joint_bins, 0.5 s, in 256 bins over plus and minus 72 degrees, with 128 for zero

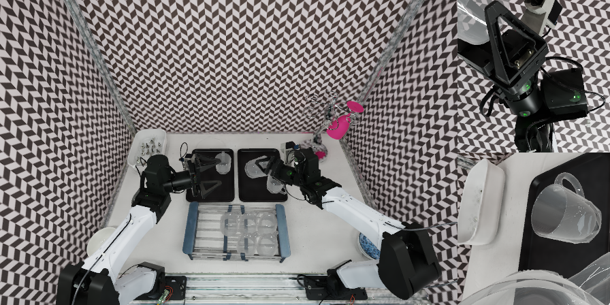R joints 24 80 53 2 -21 49, 366 -76 216, 62 67 -42, 13 -61 -78, 74. L joints -14 65 44 13 58 -96, 279 93 302, 30 -95 -8, 25 0 97, 91. Camera -112 52 887, 63 0 -78, 0 -100 0

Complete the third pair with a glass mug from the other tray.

132 123 105 174 118 144 88 128 128 128 128 128 128 255
